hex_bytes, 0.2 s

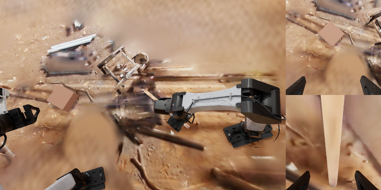R 75 832 149, 11 99 -10, 69 -1 73, 77. L -517 546 137, -12 87 48, 97 0 26, 94. Camera 855, -13 94 33, 99 14 0

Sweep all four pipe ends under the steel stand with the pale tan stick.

7BD8526747FA7F4801005800800800800800800005
